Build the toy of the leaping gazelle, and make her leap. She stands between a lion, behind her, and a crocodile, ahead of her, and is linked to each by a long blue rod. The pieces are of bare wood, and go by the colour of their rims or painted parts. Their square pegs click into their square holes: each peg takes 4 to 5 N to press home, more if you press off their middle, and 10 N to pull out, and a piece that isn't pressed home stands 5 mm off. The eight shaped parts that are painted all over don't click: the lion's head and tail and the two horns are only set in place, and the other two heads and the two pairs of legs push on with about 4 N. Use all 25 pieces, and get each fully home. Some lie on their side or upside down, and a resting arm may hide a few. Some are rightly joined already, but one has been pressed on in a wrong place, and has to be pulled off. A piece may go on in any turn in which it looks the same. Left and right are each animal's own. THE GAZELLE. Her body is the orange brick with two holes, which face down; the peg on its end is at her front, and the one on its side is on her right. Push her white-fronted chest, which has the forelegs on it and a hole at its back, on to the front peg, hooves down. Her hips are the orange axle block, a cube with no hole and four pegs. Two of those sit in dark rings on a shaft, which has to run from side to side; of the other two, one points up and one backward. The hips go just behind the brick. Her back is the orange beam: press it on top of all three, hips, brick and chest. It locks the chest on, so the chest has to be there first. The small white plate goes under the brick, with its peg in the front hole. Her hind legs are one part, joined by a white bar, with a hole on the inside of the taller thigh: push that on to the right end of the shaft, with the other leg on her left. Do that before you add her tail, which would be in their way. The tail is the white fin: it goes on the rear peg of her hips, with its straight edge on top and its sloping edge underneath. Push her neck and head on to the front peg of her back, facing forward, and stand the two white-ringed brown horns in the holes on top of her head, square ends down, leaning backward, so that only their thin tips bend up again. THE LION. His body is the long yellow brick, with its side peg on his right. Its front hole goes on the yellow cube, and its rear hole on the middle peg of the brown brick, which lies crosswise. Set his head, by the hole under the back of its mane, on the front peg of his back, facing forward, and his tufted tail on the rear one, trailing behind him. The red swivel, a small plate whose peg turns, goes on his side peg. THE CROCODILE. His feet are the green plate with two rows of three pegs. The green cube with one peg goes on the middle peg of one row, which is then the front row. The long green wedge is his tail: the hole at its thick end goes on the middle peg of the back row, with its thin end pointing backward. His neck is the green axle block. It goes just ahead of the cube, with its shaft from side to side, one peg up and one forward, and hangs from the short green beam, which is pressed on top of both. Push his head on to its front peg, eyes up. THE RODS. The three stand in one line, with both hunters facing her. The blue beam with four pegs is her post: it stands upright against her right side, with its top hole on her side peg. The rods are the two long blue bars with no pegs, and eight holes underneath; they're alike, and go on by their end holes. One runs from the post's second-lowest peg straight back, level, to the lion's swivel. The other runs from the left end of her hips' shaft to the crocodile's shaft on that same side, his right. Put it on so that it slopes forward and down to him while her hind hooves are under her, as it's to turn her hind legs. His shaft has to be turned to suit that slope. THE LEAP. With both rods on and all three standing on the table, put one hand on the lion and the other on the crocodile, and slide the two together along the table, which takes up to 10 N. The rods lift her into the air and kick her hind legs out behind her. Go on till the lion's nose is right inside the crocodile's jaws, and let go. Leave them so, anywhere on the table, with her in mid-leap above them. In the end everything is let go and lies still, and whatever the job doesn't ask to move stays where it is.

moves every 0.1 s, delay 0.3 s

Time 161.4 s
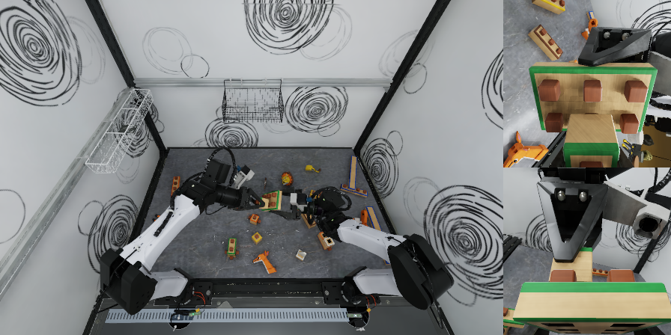C550 R518659344401497513513466593063 L509655338587550503547420464032

L504503500
L504504499
L505504499
L506497499502501498490
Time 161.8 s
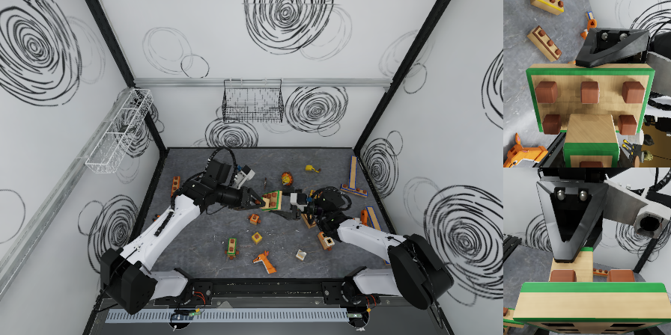C550 R518659344401497513513466593063 L510655338587550503547420464032

L507490498504501495490
L505497494500502497490
L502503489497503498490
R500502499 L499509493497500501490
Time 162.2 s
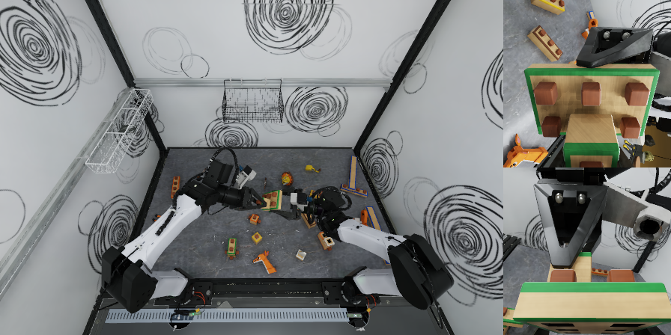C550 R518659344401497513513465593063 L511656338586550503548420464032

R500502499 L496514497497498503490
L496514497497498504490
L498507502501498502490
L499499507505498500490
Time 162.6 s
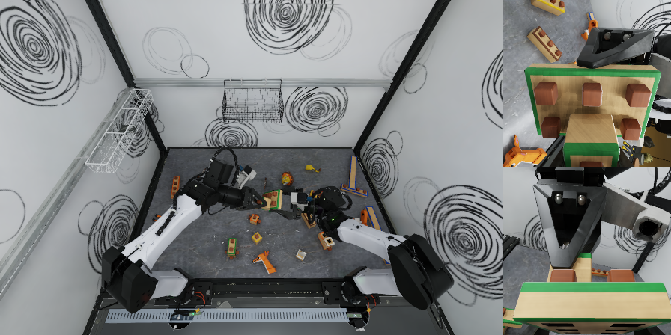C550 R518658344401497513514465593063 L511656339586550503548420465032

L500500503504499499490
L500500500502500499490
R500500498 L500501496501501499490
R500500498 L500501495
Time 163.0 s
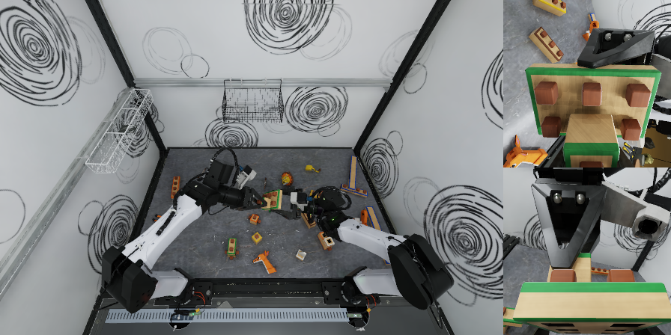C550 R519659345401497514514466593063 L511656339586551504549420464032

R500500498 L500501496
R500500498 L500501496
R500500498 L500502496
R500500498 L500502496
R500500498 L500502496
R500500498 L500502496
R500500498 L500502496
R500500498 L500502496
L500502497
L500501498
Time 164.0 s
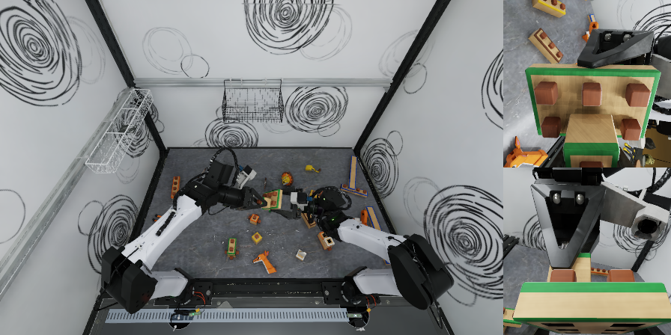C550 R519659344401497514514466593063 L511656339586550504548420464032

L500502498
L500502498
L500502498
L500501498
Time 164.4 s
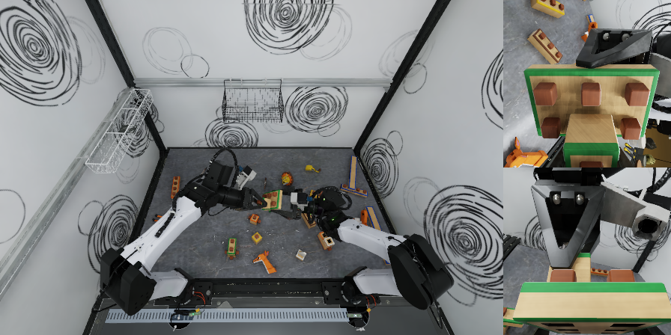C550 R519659344401497513513466593063 L511656338587550505547420463032

L500501498
L500501498
L500501498
L500501498
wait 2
R499496499501500501490 L503504499497502501490
R498492498502500502490 L506508500496504501490
R497488496504499503490 L507510499496504501490
R496484495506498504490 L507511498495504502490
R496478494508498506490 L507511498496503503490
R496474493509497507490 L506513498496503503490
R496474493509497507490 L506513498496503503490
R496474493510497507490 L506513497496503503490
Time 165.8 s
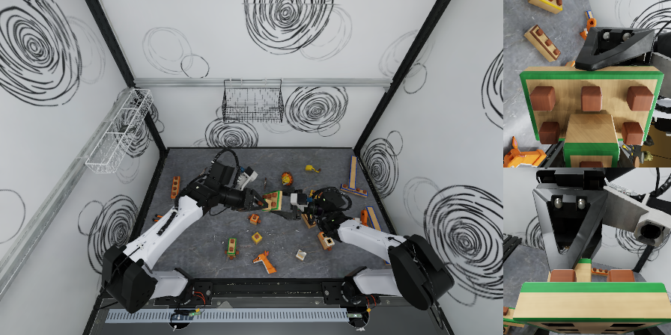C550 R518659344401497513513466593063 L512657338587549502547419463032

R496474493510497506490 L506513497496503503490
R496474493510497506490 L506513497496503503490
R496479495508498505490 L505510498496503503490
R497484496506498504490 L504508499497502502490
R498487497505499503490 L503507499497502502490
R498489498504499503490 L503505499498502502490
R498489498504499503490 L503505499498502502490
R499492499503499502490 L502504500498502501490
R499495500502500501490 L502502500
R500498501501500501490 L501501500499501501490
R500500501500500500490 L501500501
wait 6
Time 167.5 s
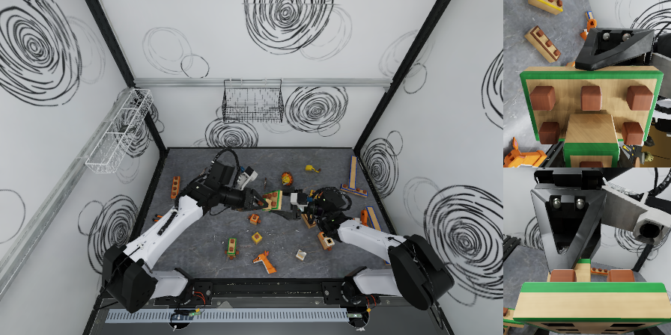C550 R518659344401497514514467593063 L512657338587549502547420463032

hold
hold
hold
hold
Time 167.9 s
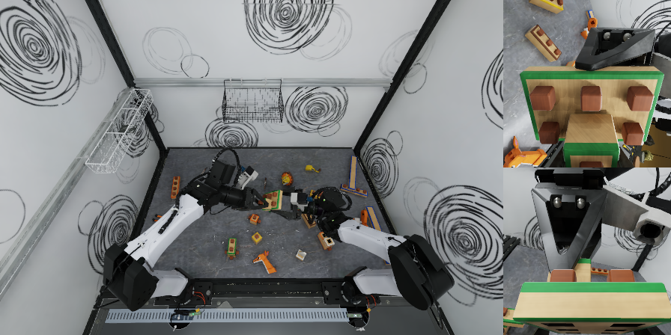C550 R519659344401497514514467593063 L512657339586550502547420464032

L500500500500501500534
L500500500500500500534
L499500500500500500523
R500500502 L498498500
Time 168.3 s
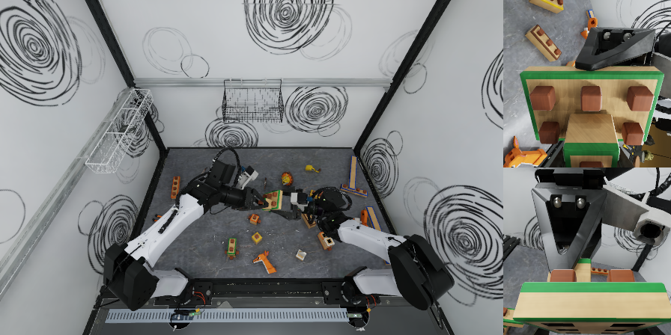C550 R519659344401497514514467593063 L512657338586550501547420464037

L498498500
L498498500
L488495496500500500500
L477492492499501501500
R500500502 L468488499500499504500
R500500502 L462482509502496506500
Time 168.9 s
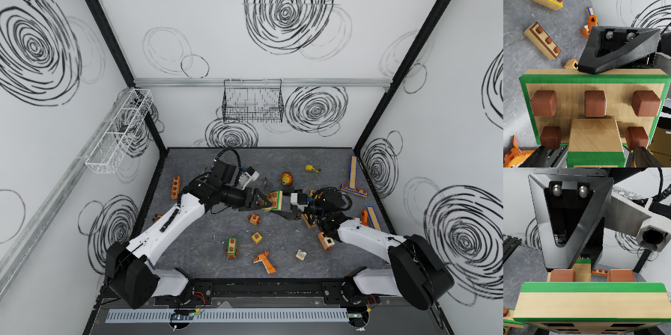C550 R518659344401497513513466593063 L513658338586551500547420464065

R500500502 L467484521504494509500
L472494529504493512500
L476505535503491514500
L480510526501492512500
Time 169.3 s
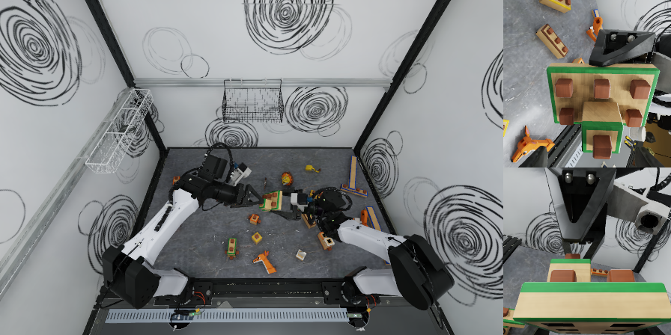C550 R518659344401497513513466593063 L504651342585553504551422463065

L479512528502492512500
L478514532504492513500
L476516541505491514500
L478515534504492512500
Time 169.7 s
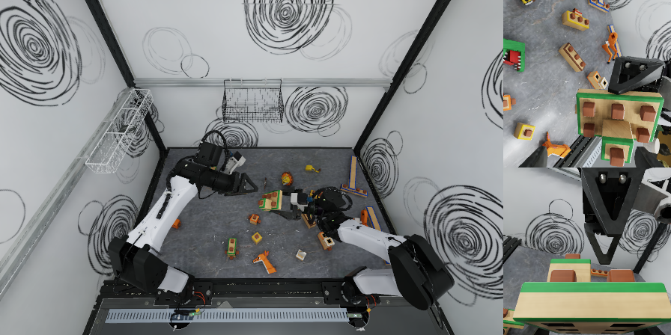C550 R518658344401496513513466593063 L500652351579561510560428464065

L476518533504492513500
L473520533503491514500
L470522537504491515500
L474520531503492513500
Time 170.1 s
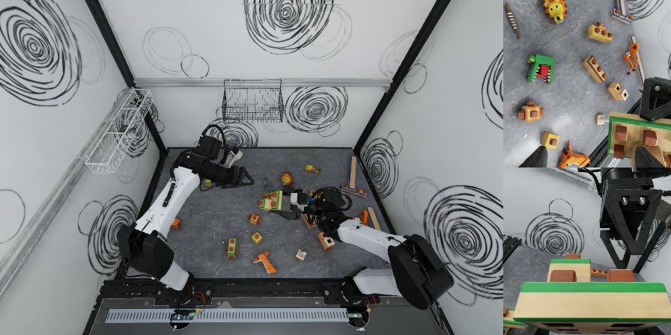C550 R518659344401496513513466593063 L496656362572568517568436465065

L472521529502492513500
L470521530502492514500
L466523534502492515500
L470520527502493513500
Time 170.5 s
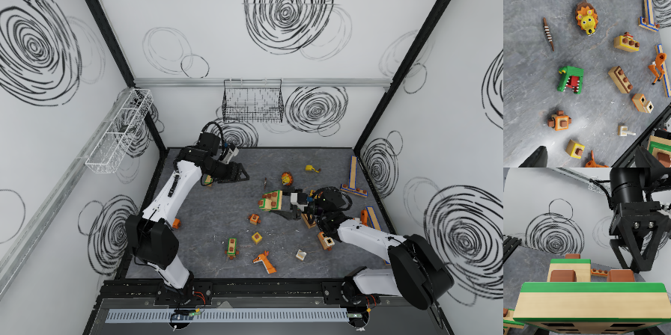C550 R518659344401496513513466593063 L491662371563574522577445467065

L468522525501493513500
L466522525501493514500
L462524530501493516500
L467522525500494514500
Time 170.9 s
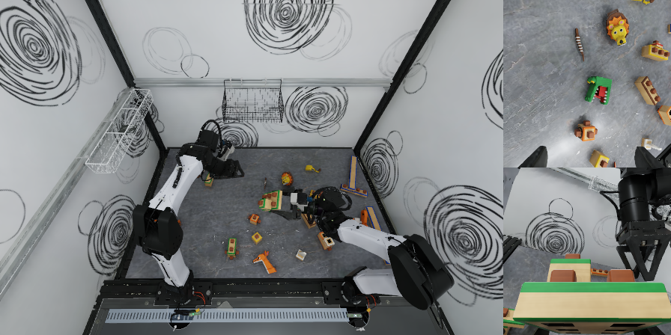C550 R518659344401497513513466593063 L485668379554580526583454470065

L465523522500494514500
L463524521499494515500
L458525524499493516500
L464521520499494513500
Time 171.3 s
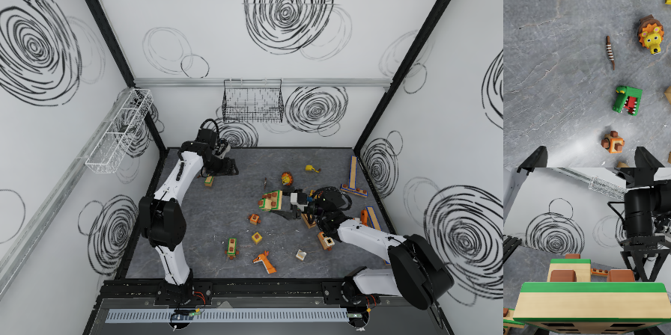C550 R518659344401497513513466593063 L478675387544585529589464473065

L462523516498494514500
L460524516498494515500
L456526520498494516500
L461523515498494514500
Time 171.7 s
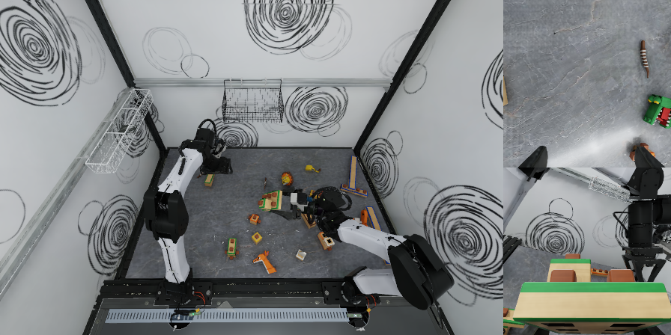C550 R518659344401497513513466593063 L470681394533590530593473476065

L460524513497495514500
L459524513497495515500
L456525516498495515500
L461522511497495513500
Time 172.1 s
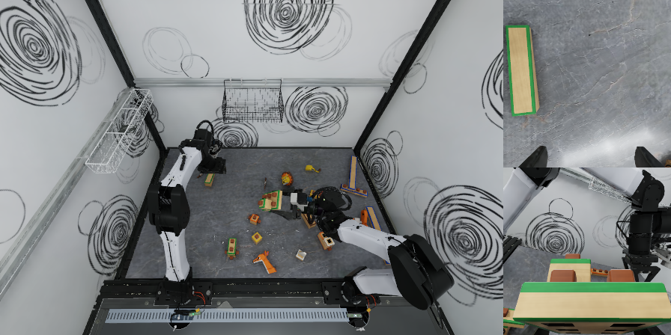C550 R518659344401497513513466593063 L462688399522593529596484479065

L466521509497495511500
L471517510499495509500
L474516509499496508500
L475516508499496507500
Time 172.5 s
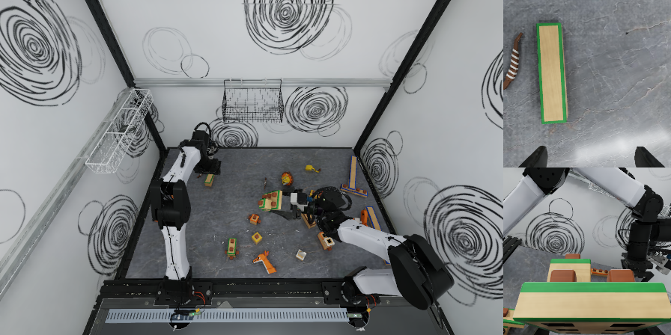C550 R518659344401497513513466593063 L454695404512595527598493481065

L477514508499496506500
L481510506500496505500
L484508505500496505500
L486509503500496504500
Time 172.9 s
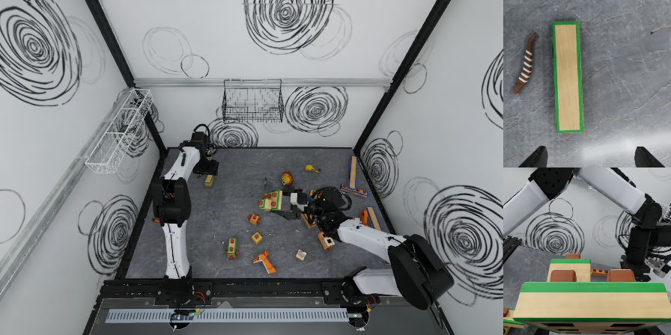C550 R518659344401497513513466593063 L450699406509596526598496482065

L486512502499496504500
L486515501498496503500
L486518500497496503500
L487516499497496503500
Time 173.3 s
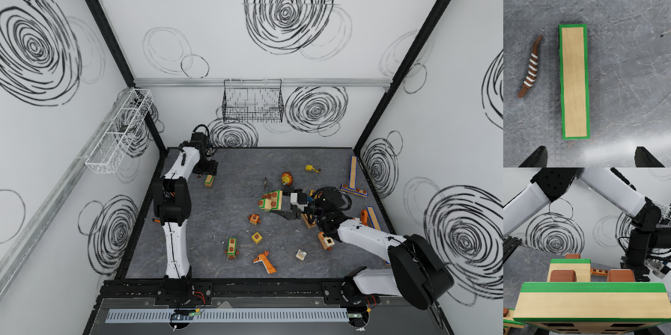C550 R518659344401497513513466593063 L450700407508596527598497483065

L487513498497496503500
L487510498498496503500
L487509498498496503500
L487509497498496503500
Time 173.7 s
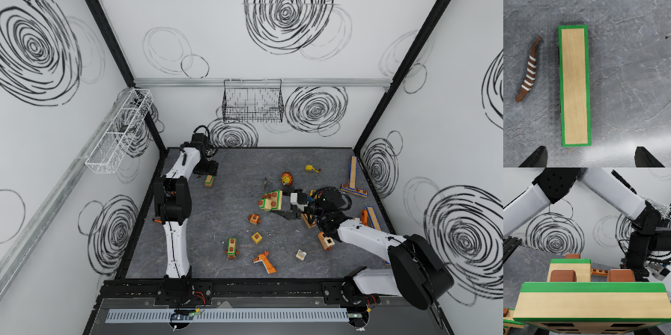C550 R518659344401497513513466593063 L450702407508596527598497483065

L487509497498496503500
L487509497498496503500
L487509497498496503500
L487509496497496503500
L487509496497496503500
L487509496497496503500
L487509496497496503500
L487509496497496503500
L488509496497496503500
L492507496498497502500
L497505496
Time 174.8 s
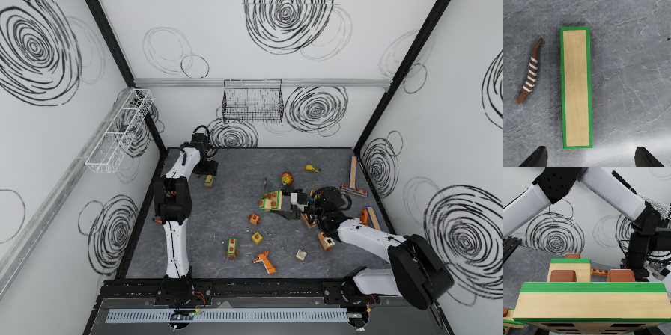C550 R518659344401497513513466593063 L448703408506596527599498484065

L499504497
L500502498
hold
hold
